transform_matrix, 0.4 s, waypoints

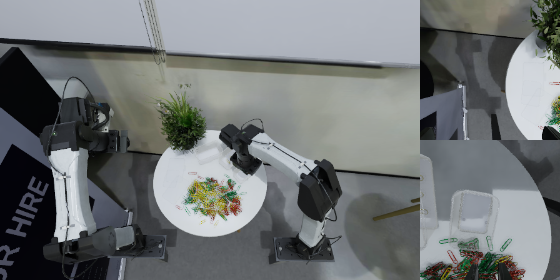R 271 -103 114, 6 -15 -99, -65 -75 7, 18. L 271 352 306, 47 -1 -88, 1 -100 2, 92. Camera -106 18 924, 53 3 -84, 2 -100 -2
right matrix: 0.754 -0.654 0.063 0.271 -0.642 -0.753 -0.145 -0.103 0.143 0.069 -0.987 0.114; gripper: 0.018
left matrix: 0.880 0.014 0.474 0.271 0.021 -1.000 -0.009 0.352 0.474 0.018 -0.880 0.306; gripper: 0.092

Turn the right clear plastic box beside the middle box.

right matrix: 0.622 -0.775 0.114 0.271 -0.756 -0.632 -0.169 -0.116 0.203 0.019 -0.979 0.085
left matrix: 0.880 0.014 0.475 0.271 0.021 -1.000 -0.009 0.352 0.475 0.017 -0.880 0.307
